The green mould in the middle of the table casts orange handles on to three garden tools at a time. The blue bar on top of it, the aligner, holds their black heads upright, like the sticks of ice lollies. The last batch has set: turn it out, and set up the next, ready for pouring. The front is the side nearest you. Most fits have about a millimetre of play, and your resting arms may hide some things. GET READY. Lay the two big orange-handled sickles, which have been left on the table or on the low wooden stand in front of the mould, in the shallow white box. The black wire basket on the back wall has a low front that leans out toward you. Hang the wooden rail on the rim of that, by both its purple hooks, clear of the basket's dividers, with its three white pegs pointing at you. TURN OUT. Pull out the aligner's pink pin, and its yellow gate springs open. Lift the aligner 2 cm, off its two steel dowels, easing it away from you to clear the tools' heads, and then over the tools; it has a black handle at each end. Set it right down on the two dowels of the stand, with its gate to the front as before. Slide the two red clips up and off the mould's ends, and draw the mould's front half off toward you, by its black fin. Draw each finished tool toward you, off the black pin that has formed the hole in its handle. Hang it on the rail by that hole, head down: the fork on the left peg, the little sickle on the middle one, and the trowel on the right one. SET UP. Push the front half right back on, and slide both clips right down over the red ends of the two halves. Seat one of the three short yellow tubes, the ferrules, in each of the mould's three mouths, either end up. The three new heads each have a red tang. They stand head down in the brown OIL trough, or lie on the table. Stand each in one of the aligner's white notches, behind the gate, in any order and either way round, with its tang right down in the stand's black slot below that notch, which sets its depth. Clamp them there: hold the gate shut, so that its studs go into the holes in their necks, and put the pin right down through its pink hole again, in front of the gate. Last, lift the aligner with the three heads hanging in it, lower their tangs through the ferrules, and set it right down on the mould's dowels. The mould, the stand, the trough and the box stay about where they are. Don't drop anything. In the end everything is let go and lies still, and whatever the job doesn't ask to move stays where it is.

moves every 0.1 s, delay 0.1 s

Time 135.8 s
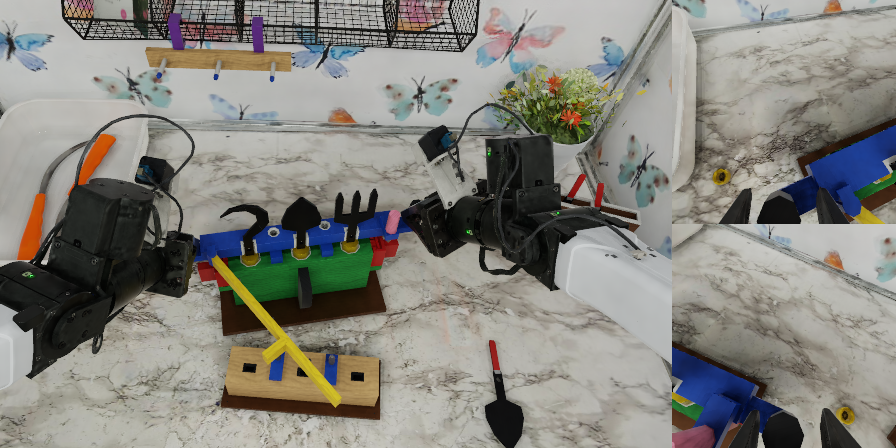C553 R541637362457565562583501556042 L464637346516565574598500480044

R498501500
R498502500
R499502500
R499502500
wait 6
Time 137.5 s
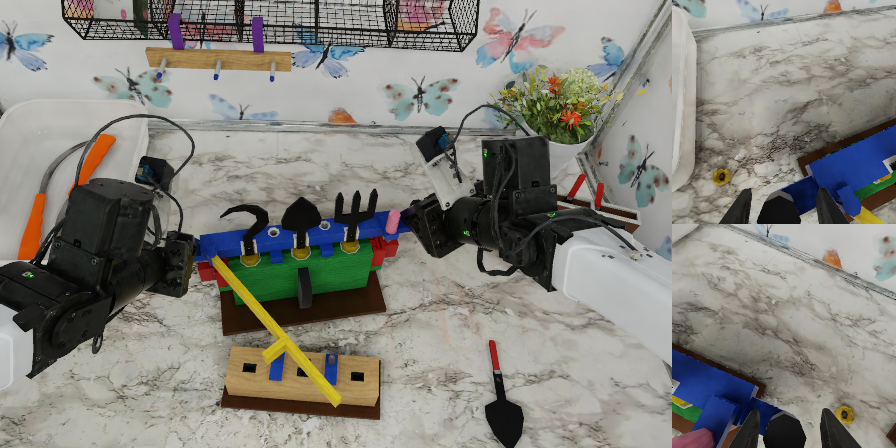C553 R541638362458566563583500555042 L464637346515565574598500480044

L497500501
L497500501
L497500501
L497500501
L497500501
L498500501
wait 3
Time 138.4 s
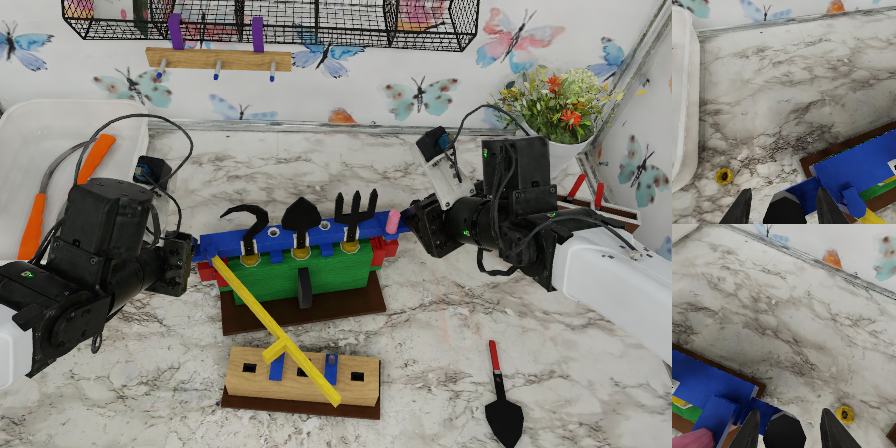C553 R541638362458566563583500555042 L463637346515565574598500481044

R499499500500500501460 L500500500500499500460
R499499500500500501460 L500500500500500500460
R500499500501500500479 L500500500500500500478
R503499502501501499479 L500500500500499500479
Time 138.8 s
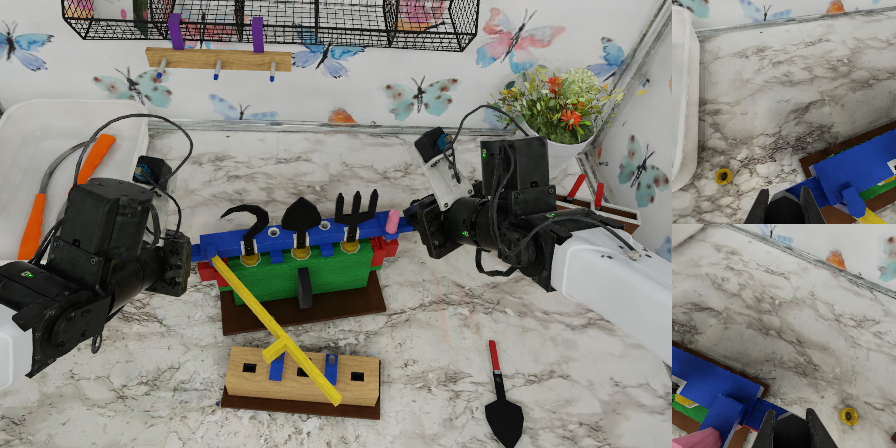C553 R540638362457565562583501556022 L463637346515565574598500481022

R503499502501501500479 L500500500500499500479
R502499501
R503500501
R503499502
R503496501 L500496500
R503493501500501499490 L500492500500500500490
R503489501 L499488500
R503485501 L500485500
R503481501 L500481500
R503478501 L500479500
